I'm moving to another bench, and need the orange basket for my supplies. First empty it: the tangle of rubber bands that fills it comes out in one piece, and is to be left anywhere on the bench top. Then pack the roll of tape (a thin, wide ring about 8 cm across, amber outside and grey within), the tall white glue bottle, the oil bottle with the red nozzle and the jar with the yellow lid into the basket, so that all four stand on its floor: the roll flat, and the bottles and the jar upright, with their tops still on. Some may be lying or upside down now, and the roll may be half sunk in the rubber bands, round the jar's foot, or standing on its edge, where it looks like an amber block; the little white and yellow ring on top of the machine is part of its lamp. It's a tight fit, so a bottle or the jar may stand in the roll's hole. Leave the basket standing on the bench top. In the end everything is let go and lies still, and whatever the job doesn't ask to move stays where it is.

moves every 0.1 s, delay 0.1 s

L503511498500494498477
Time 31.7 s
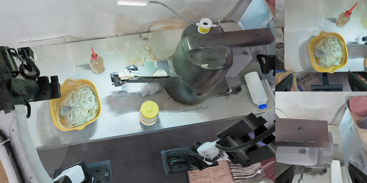C567 R617640346488555583599496516092 L429643315495590544599498515092

L506521496499487496477
L509530494498482494489
L508531494498479494500
L507532495498478493500
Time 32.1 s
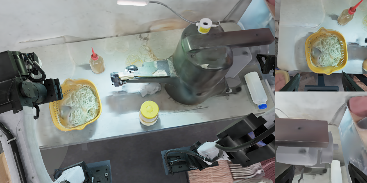C567 R617640346488555583599496516092 L432652315495591540597494525070

L507533495498477493500
L507533495497477493500
L508533495497477493500
L507532496498477493500
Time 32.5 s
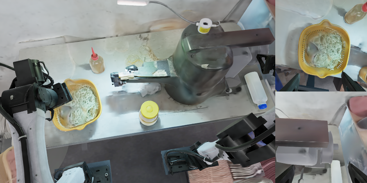C567 R617640346488555583599496516092 L435665314495594534589489544070

L508533496497477493500
L507532496497478493500
L507533496496479493500
L504522497497485495500
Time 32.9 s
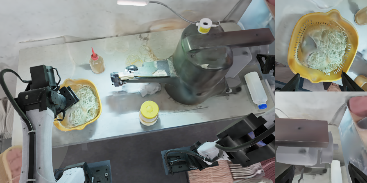C567 R617640346488555583599496516092 L437677313495596529577485562070

L504521497497486496500
L504521499497487496500
L505524498496487496500
L503517499497490497500
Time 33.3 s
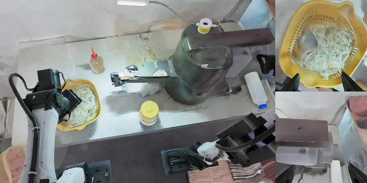C567 R617640346488555583599496516092 L439684312497597525566483573070

L502514499498491498500
L501512500499492498500
L502513499498493498500
L502512499498494498500
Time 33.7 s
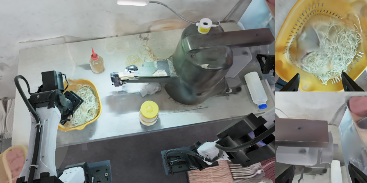C567 R617640346488555583599496516092 L439689312497597522559483579070

L502511500498495498500
L502511500498495498500
L502511499498495498500
L502509499499496498500
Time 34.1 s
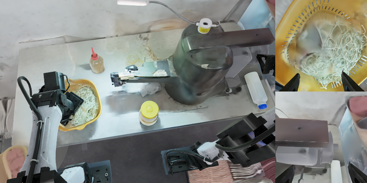C567 R617640346488555583599496516092 L439692312498598520554484583070

L502506500
L502504500
L502503500
L502503500
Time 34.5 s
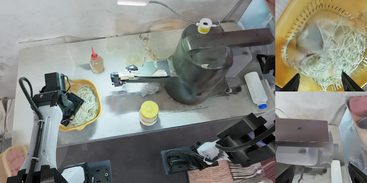C567 R617640346488555583599496516092 L439694312498598520552484584070

L502502501
L502502500
L502502500
hold
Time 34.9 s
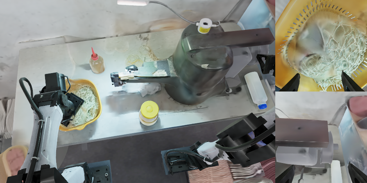C567 R617640346488555583599496516092 L439694312498598520552484584070

hold
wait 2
L502511498494501499500
L503519496490501499500
L503521495489501499500
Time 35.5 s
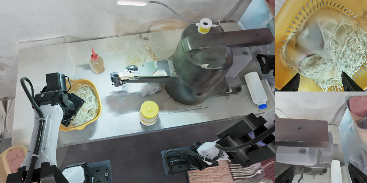C567 R617640346488555583599496516092 L440696311499599516552487585070

L502517495491501499500
L501514495492500499500
L500513496493500499500
L500511497494500499500
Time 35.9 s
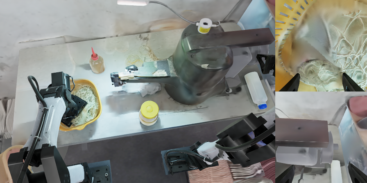C567 R617640346488555583599496516092 L440703310501600506552495585070

L500506498496500500500
L499505499
L498506500497500500500
L498508500497500500500
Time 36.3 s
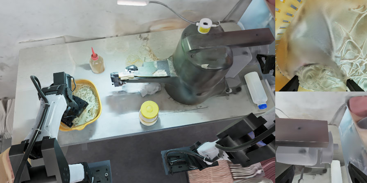C567 R617640346488555583599496516092 L441705310502600502552497585070

L497509500496500500500
L497507499497500501500
L497506499
L497505499
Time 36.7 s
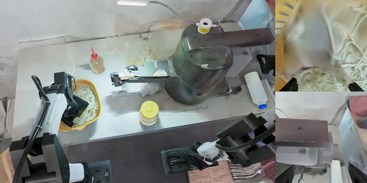C567 R617640346488555583599496516092 L441706310503600500552498585070

L497505499
L497505499
L497504499
L497504499
L497504499
L497504499
L497504499
L497504499
L497504499
L497504499
L497503499
L497503499498500501460
L497503499498500501460
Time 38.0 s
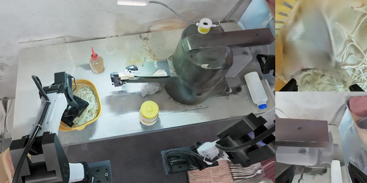C567 R617640346488555583599496516092 L441707310504600500552498585065

L496503497497500502460
L496503497498499502460
L496503497498499502460
L496503497498500502460
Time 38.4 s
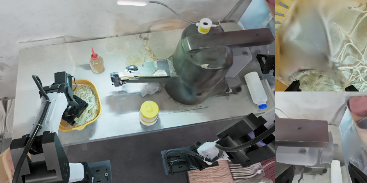C567 R617640346488555583599496516092 L442707311504600501552498585058

R490498492502499498500 L496488496503500503490
R479495484503497496500 L496473495508499503490
R472493478504496495500 L496460493513499504490
R469487476506494493500 L496448496519499505490
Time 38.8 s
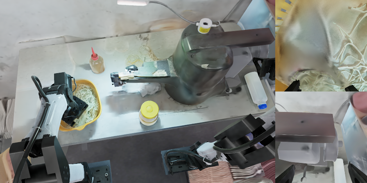C567 R614643344487556582598498517092 L442704309503600503552496585058

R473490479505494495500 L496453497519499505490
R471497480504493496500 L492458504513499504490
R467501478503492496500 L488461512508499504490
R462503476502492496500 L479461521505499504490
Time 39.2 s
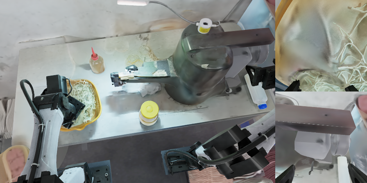C567 R605643336485556582598495521092 L442692308501599516552486584058

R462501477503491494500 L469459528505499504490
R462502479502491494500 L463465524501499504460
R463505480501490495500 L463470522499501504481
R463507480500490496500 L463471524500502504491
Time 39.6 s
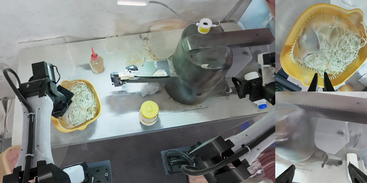C567 R593646328479558579596495529092 L434683315499599516550486586004

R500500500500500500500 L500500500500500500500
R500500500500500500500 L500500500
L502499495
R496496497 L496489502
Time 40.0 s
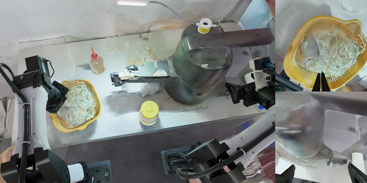C567 R590649325476559577595497532092 L431683317500599513550489586000

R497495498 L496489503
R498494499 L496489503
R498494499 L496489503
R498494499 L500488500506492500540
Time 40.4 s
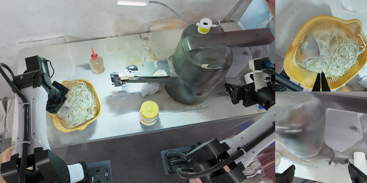C567 R589649325475559577595498532092 L431682317500599513550489586000

R498495499 L504488497509485499540
R499495499 L509492493510478498540
R499497500 L513499489510475496530
R500497500 L514506488508474495521
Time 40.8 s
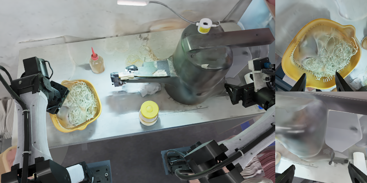C567 R588649325476559577595497532092 L431680317497598521538481591055

R501497500 L515508488508473494507
R501498501 L514510489508473495500
R501498501 L513511489508472495500
R501498501 L509512489507473496500
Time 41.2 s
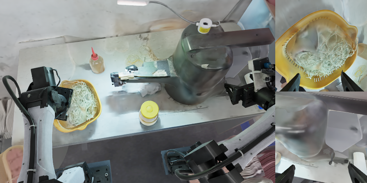C567 R588648324476559577595497532092 L436682315496595530513471595068

R501498501 L505512490506475497500
R501498501 L502511491505479499500
L500508493503485500500
L499508494503487501500
